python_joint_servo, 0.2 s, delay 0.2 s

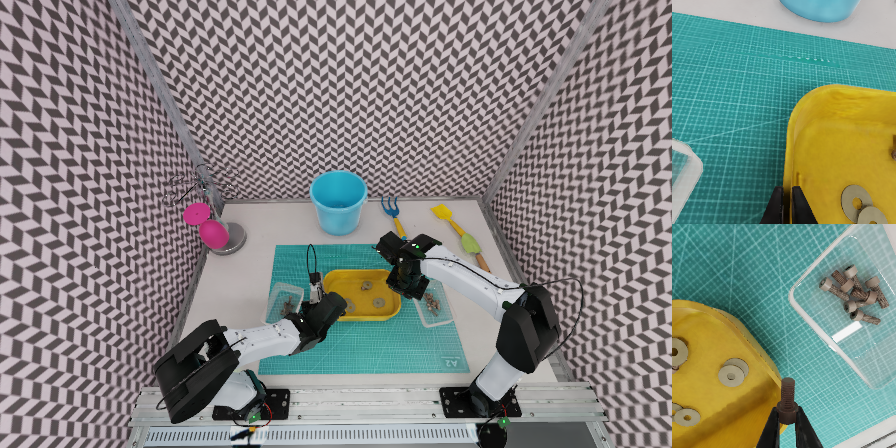R joints 37 99 82 -72 7 71, 265 -130 112, 7 -10 -99, -55 -83 4, 12. L joints -51 81 31 2 -36 -44, 279 117 63, 78 -5 -62, 5 -99 15, 7. Camera -87 66 882, 63 1 -78, -1 -100 -2
right.servo_j([0.647, 1.736, 1.429, -1.256, 0.131, 1.239])
right.gripper.move(0.012)
left.servo_j([-0.889, 1.415, 0.536, 0.039, -0.629, -0.765])
left.gripper.move(0.007)

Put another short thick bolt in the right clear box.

right.servo_j([0.478, 1.521, 1.209, -1.208, 0.139, 1.241])
right.gripper.move(0.007)
left.gripper.move(0.002)
